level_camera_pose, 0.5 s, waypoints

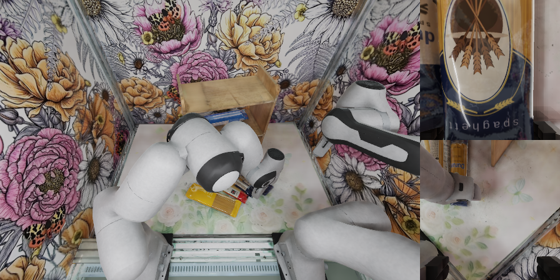R 449 562 444, 0 100 0, 67 0 74, 78. L 283 866 409, 5 100 -4, 69 0 73, 77. Camera 881, 0 76 65, 100 0 0
R612640361500600500567500574078 L571717352505600496569500573077

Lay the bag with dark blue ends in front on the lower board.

L571717353505600496568500573078
